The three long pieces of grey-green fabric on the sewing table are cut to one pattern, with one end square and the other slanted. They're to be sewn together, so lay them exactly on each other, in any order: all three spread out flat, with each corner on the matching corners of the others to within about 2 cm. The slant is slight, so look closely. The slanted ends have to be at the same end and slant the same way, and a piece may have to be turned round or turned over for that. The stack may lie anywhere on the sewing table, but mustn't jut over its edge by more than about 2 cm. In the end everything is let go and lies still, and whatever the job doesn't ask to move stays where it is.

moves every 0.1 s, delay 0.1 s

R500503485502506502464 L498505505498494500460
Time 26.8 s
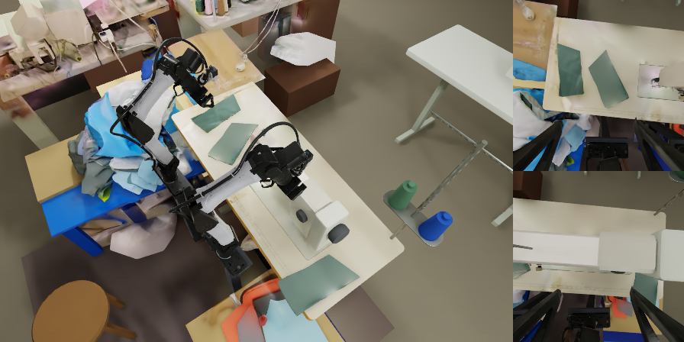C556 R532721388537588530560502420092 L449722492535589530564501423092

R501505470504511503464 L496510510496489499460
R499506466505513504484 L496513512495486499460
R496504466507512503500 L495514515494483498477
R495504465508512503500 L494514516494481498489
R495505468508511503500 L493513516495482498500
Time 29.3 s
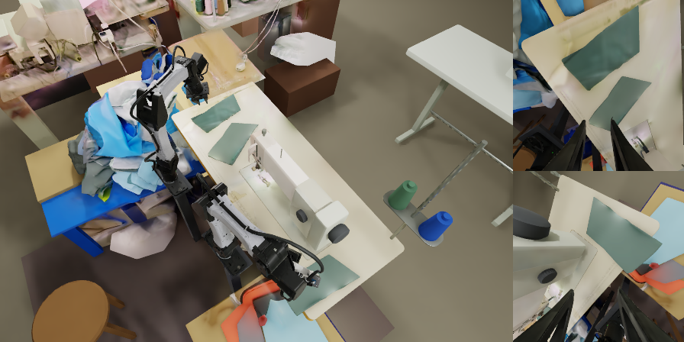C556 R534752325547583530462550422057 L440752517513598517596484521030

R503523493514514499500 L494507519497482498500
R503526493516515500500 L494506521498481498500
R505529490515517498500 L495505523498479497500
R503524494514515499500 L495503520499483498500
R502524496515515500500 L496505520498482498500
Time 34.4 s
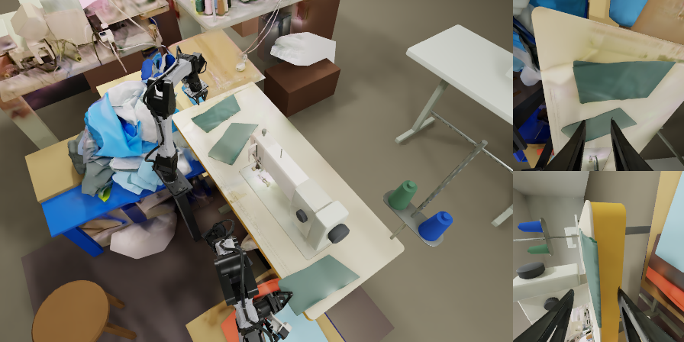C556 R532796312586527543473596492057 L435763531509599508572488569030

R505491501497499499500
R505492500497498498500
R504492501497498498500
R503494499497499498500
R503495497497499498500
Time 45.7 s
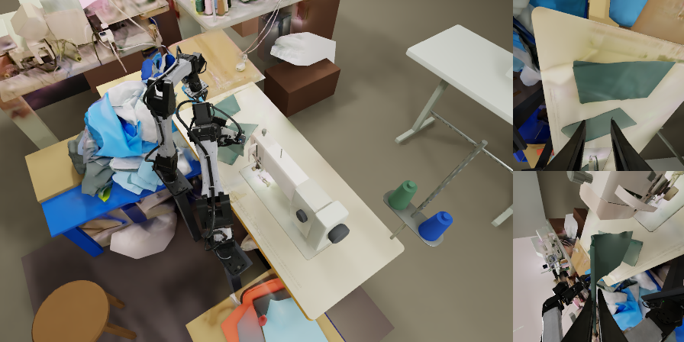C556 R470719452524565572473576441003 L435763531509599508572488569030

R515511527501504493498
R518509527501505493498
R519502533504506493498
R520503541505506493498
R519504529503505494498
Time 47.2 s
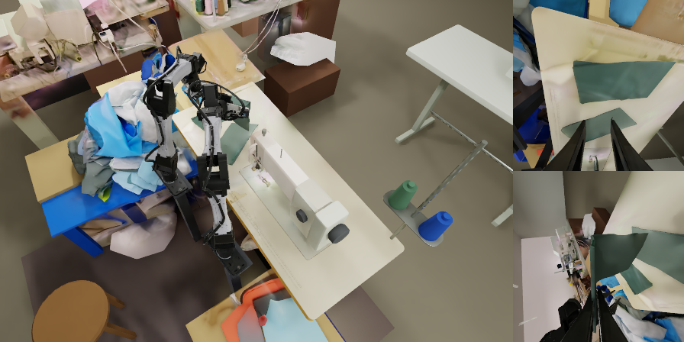C556 R475726494532550581480587454003 L435763531509599508572488569030

R522501538505507494498
R522505529503506495498
R521506524502506495498
R521502521503506496498
R520500521504506496498
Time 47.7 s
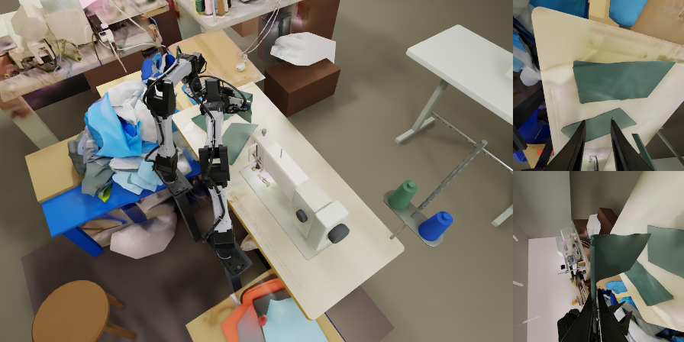C556 R477727507534544583481590460003 L435763531509599508572488569030

R519502517503506496498
R519503514502506496498
R519503511501506496498
R519502510501506496498
R519502509501506496498
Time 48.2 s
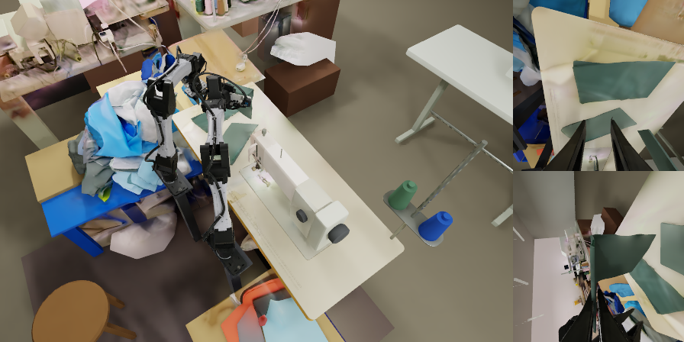C556 R478727513535541584482591463003 L435763531509599508572488569030

R519503509501506496498
R519504509501506497498
R518505507500506497498
R518504503500505497498
R518504501500505497498
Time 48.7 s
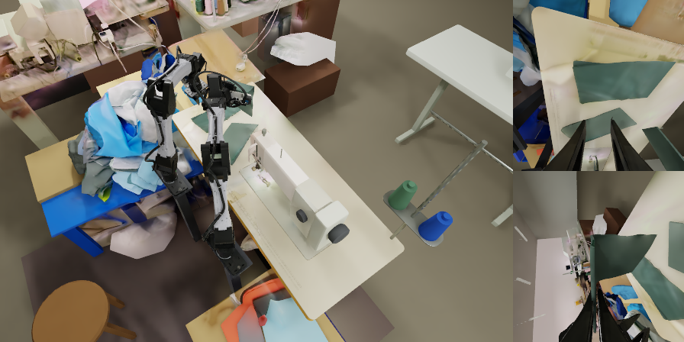C556 R478727516536540585483592464003 L435763531509599508572488569030

R518504500500505497498
R517504500499505497498
R516505499499505498498
R514506499499505498498
R509505500499503498498
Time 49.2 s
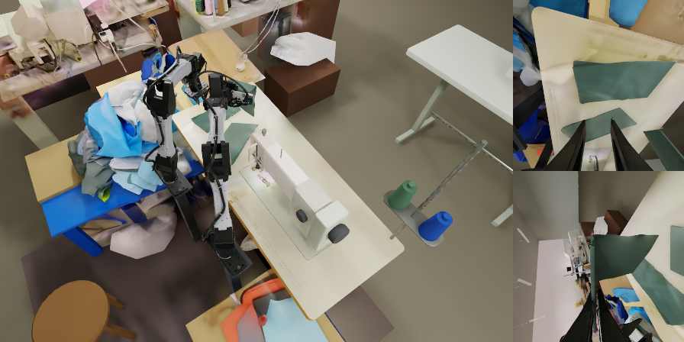C556 R481726516539538584483592466003 L435763531509599508572488569030

R504506500
R501505501
R500504500
R500504500
R500504500
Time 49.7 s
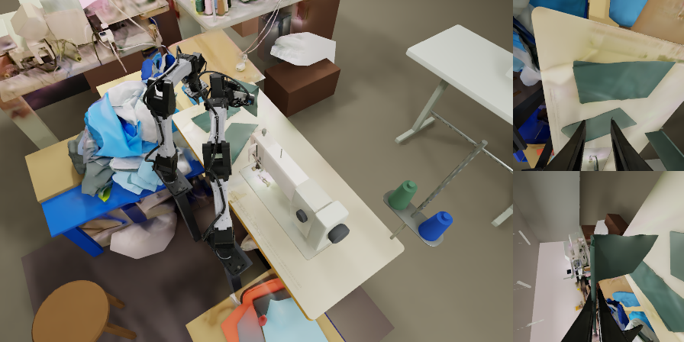C556 R483727516541538583484592466003 L435763531509599508572488569030

R499503500
R499503500
hold
hold
hold
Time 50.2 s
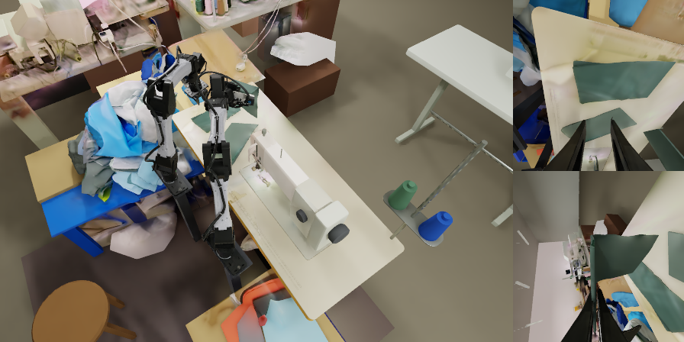C556 R483728516541539583484592465003 L435763531509599508572488569030

hold
R497512493 L497510497499500501500
R494525486500501501498 L495519493498500502500
R491531477 L492527487496500503500
R492503479502501501498 L492521486496500503500
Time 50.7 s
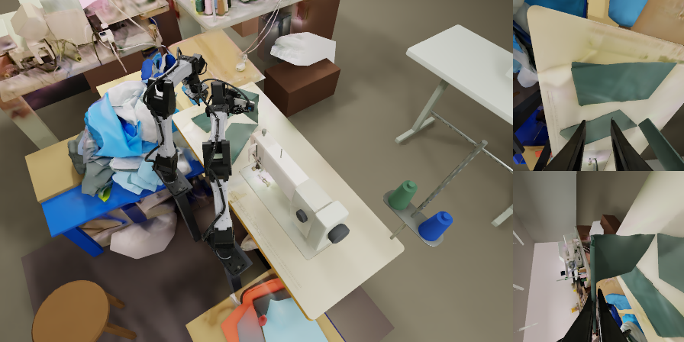C556 R483743515542542581484591461003 L434767530508599507572489569030

R488491474504501502498 L491519488497500503500
R482486471506501502498 L490520488498500503500
R477489465506501503498 L488524485498500504500
R481487473505501503498 L489516487498500504500
R483491474505501503498 L489514488499500504500
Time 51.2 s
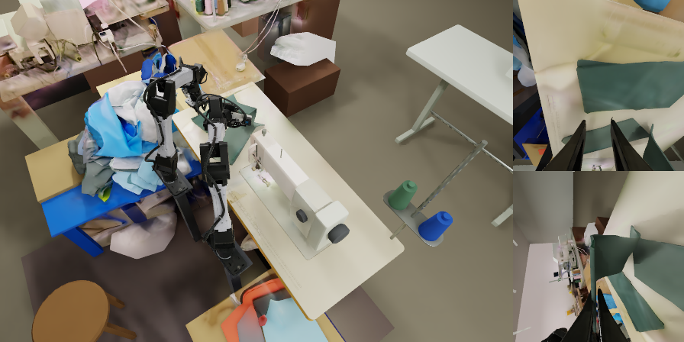C556 R478752504542545579484589458003 L432777526506600502572494569030

R484495473506501503498 L488516489500500504500
R481500468505501503498 L487521486498500505500
R484494475504501503498 L488514488499500504500
R484495476505501503498 L491506492500500503500
R485497476507501503498 L493501494
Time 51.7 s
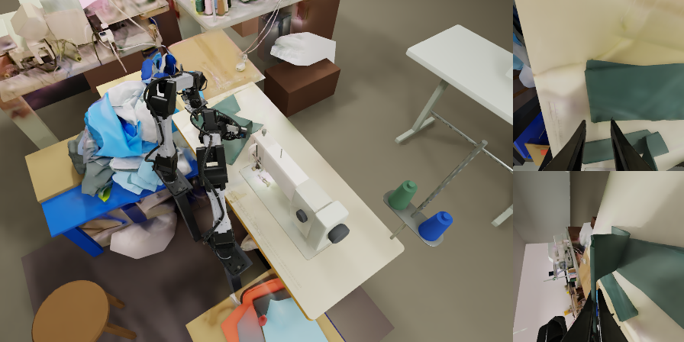C556 R474760494542545579483589458003 L430785523504600500571497570030

R483505471506501502498 L495498496
R485501478505501502498 L495498496
R486503479504501502498 L495498496
R486508478505501502498 L496497497
R484512475505500502498 L497496499
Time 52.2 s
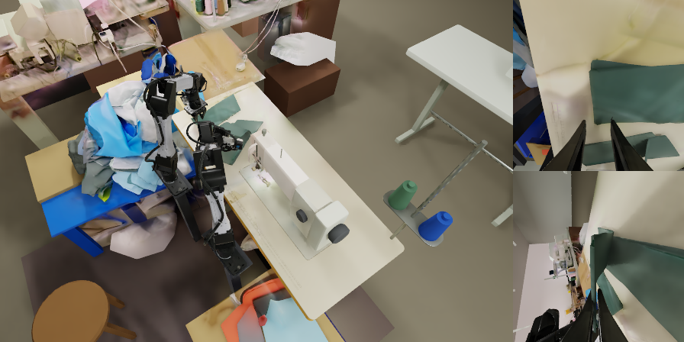C556 R469769485542543580484590460003 L429785522502600500572499570030

R484516475505500502498 L498497500
R485516477506501501498
R486516480505501501498
R489519483503501500498
R491521487
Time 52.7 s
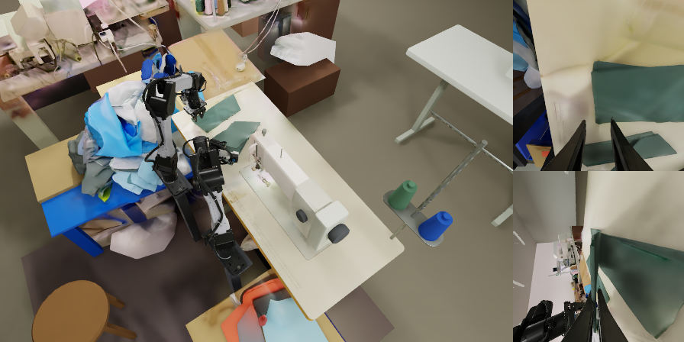C556 R465777476542538583484593466003 L429784522502600501572498570030

R493520489501501500498
R494512493
R494510493
R493508494
R493509494
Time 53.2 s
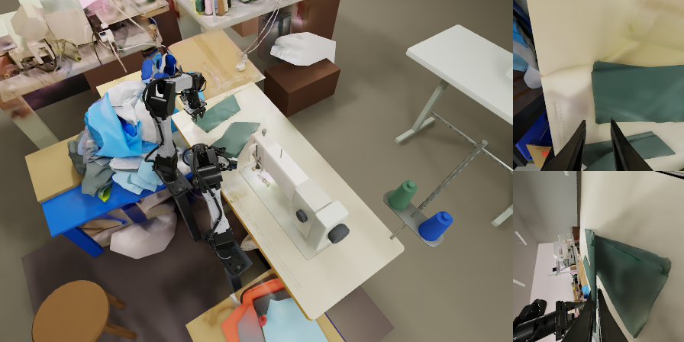C556 R464783474543537583485593467003 L429784523502600501572498570030

R493509495501500501498
R493509495
R493509495501500500498
R493508495
R494505496
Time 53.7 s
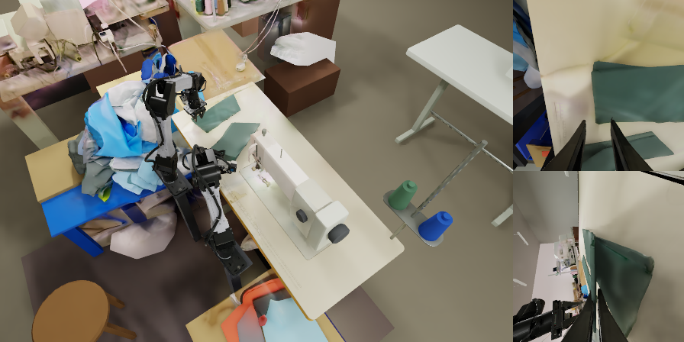C556 R463787472543535583485594468003 L429784523502600501572498570030

R495502497
R495500498
R495500498
R494500498
R495500499
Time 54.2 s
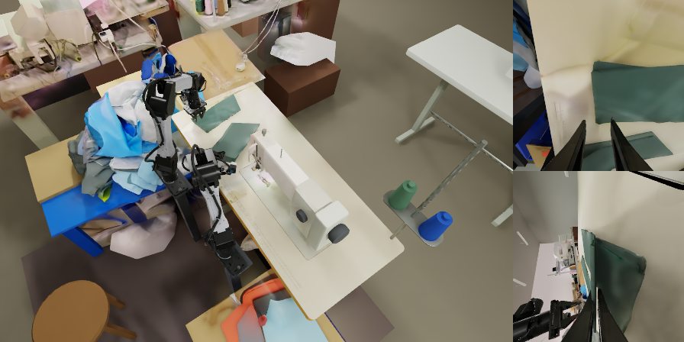C556 R462787472543535583486593468003 L429784523502600501572498570030

R497500500
hold
hold
hold
L500503500
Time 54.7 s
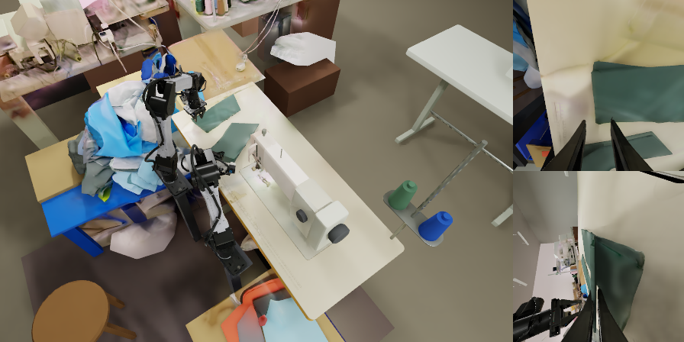C556 R462787472543535583485594468003 L429784523502600501572498570030

L499506500499500501500
L498507500
L498509500
L497512499
L497512498
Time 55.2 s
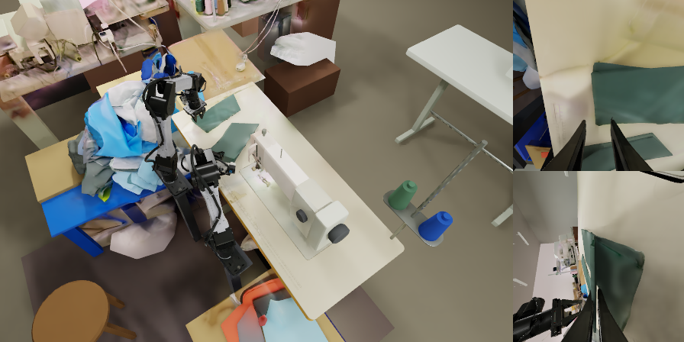C556 R462787472543535583485594468003 L428785523502600501572498570030

L497512498498500502500
L497513499497500502500
L497513499497500503500
L497515499497501503500
L496518499497501503500
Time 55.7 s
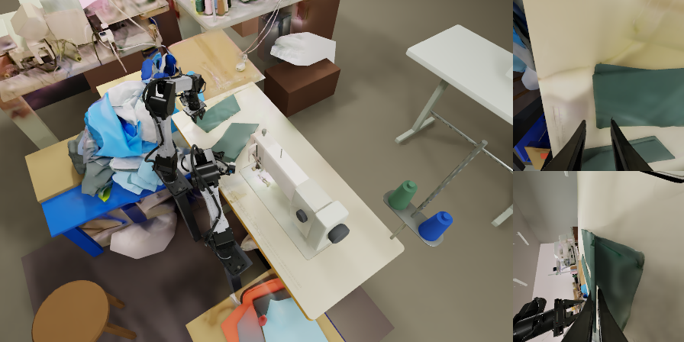C556 R462787472543535583485594468003 L428786523502600502571498570030

L497519498496501503500
L496520497496500503500
L497521497496500502500
L497520497496500502500
L497520497496500502500
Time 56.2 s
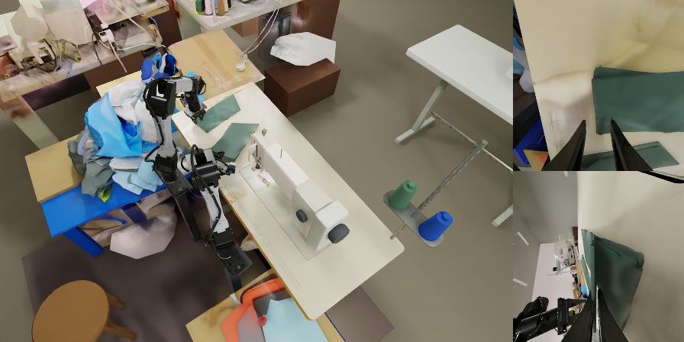C556 R462787472543535583485594468003 L428790523501600502572498570030

L498520497496500502500
L498520496496500502500
L498520496496500502500
L498520497496500502500
L498520497496500502500
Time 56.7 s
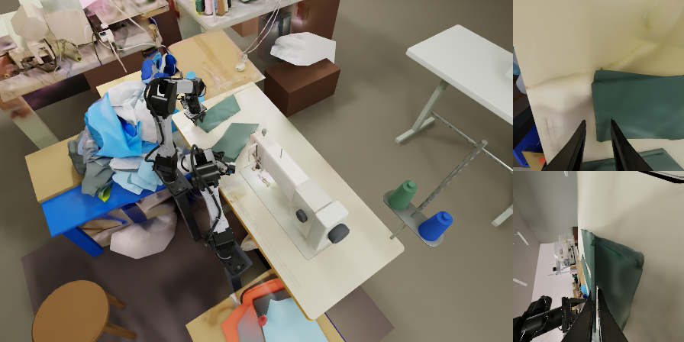C556 R462787472543535583485593468003 L428793523501600502572498570030

L498520496496500502500
L497521496496500502500
L498520496496500502500
L498517496496500502500
L498515495496500502500
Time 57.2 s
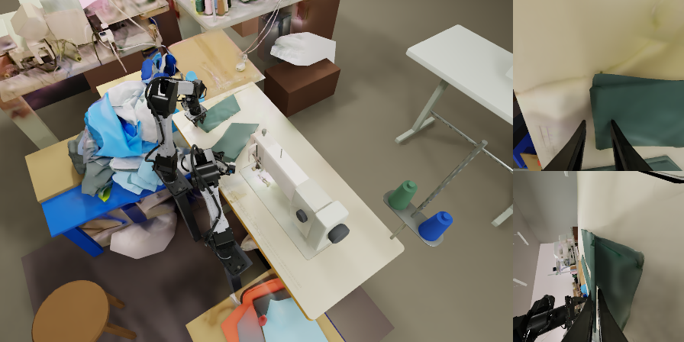C556 R462787472543535583485593468003 L428795523501600502572498570030

L497515495496500502500
L497515495496500502500
L500500500500500500500
L500500500
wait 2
L500501500500500500470
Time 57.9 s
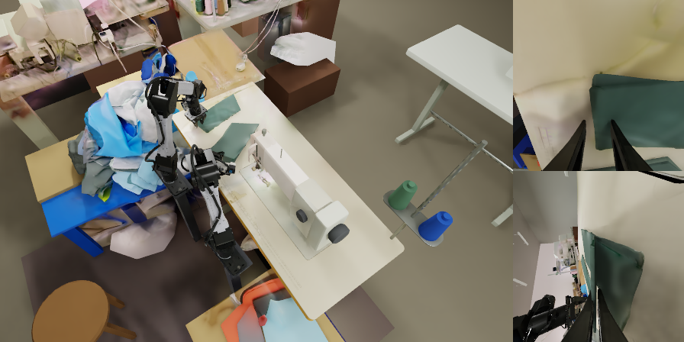C556 R462787472543535583485594468003 L428795523501600502572498570030

L500502500500500500470
L499502498499500500491
L499503498499500500491
L499503498499500500491
L500502498
L500502498
L500502498
L500502498
L500502498
L500502498
L500502498
L500502498
L500501498
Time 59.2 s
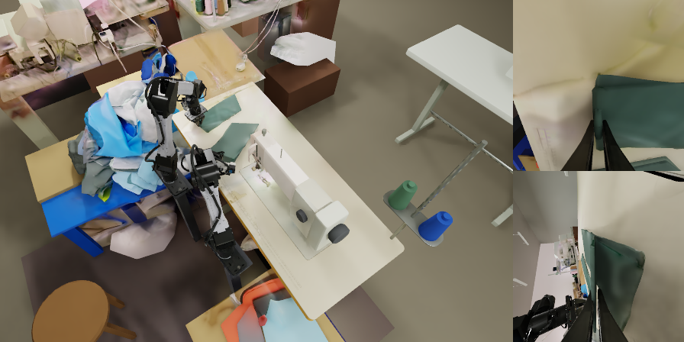C556 R462787472543535583485594468003 L428795524502600503572496570009

hold
L500487500
L501473501498500500491
L503455504500500498491
L507441515507500495491
L511427523514500492491
L512415523518500489491
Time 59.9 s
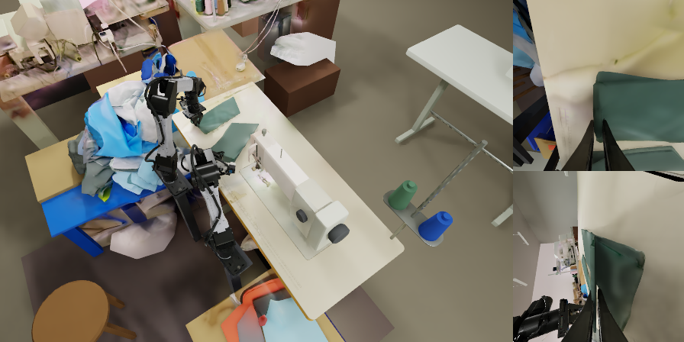C556 R462787472543535583485594468003 L426787519499600493572505570009

L511430521517500490491
L511429519517500490491
L511426514515500490491
L512414514519500487491
L511428515519500488491
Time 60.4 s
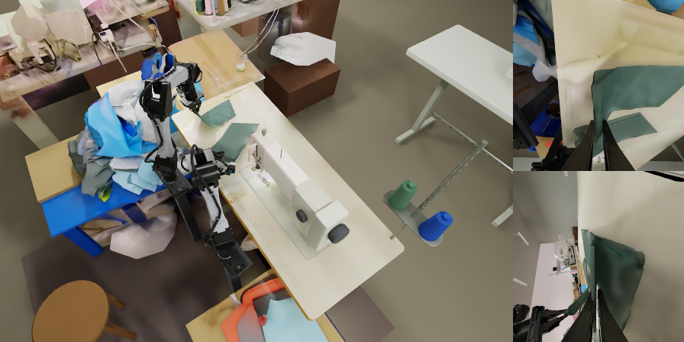C556 R462787472543535583485594468003 L429766523508600503571492570009

L511426511519501488491
L511424507518501487491
L513412508521501485491
L511426506520501487491
L511425504520501487491
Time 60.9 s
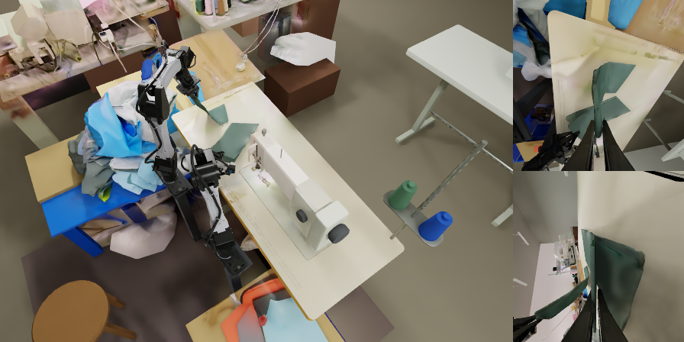C556 R462787472543535583485594468003 L431745526520596518568473568009

L511422501520501486491
L512410502523501484491
L510426499519501487491
L510424496519501486491
L508442494515501489491
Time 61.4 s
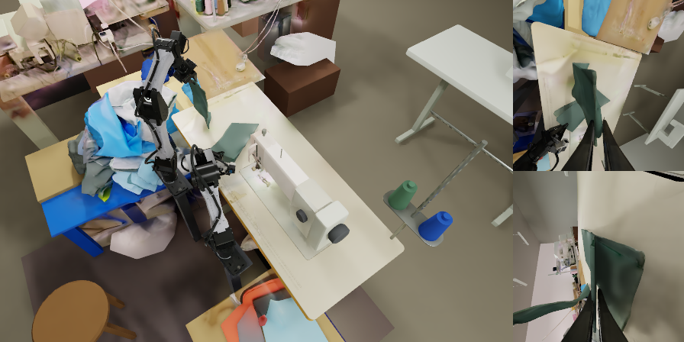C556 R462787472543535583485594468003 L433726527531590530565457563009

L507454496513501491491
L505468494509500494491
L504469494509500495491
L503469495509500495491
L503469495509500495491
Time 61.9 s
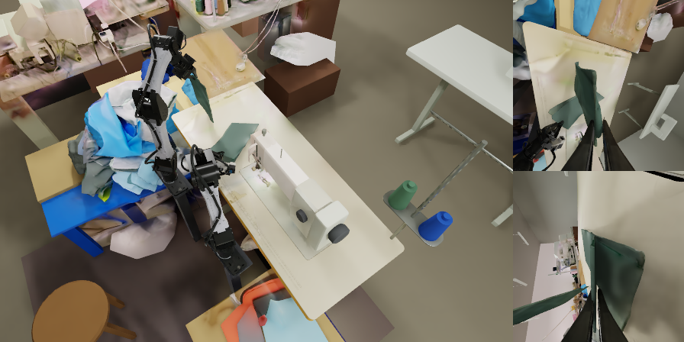C556 R462787472543535583485594468003 L434721528535587534563451560009

L502475494507500496491
L501482494505500497491
L500490496503500499491
L500497499
hold
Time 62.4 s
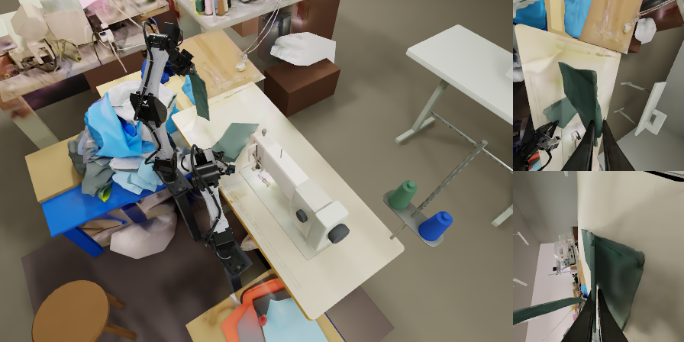C556 R462787472543535583485594468003 L435714526538583540561445557009

hold
hold
hold
hold
hold
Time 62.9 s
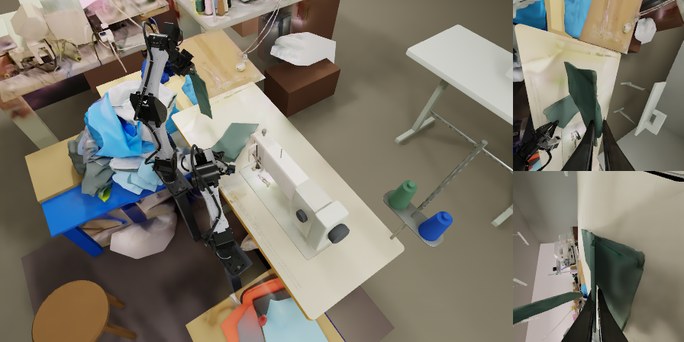C556 R462787472543535583485594468003 L435714526538583540561445557009

hold
hold
hold
hold
hold
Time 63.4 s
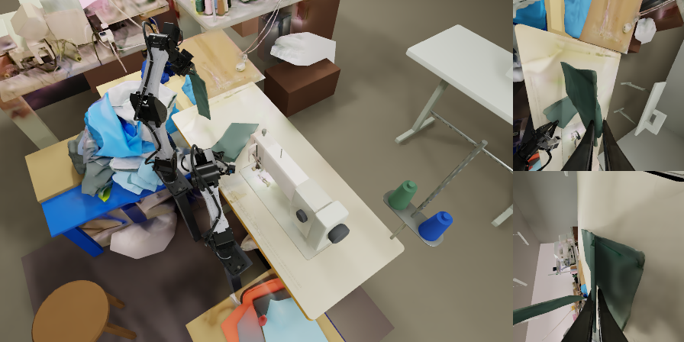C556 R462787472543535583485594468003 L435714526538583540561445557009

hold
hold
hold
hold
hold
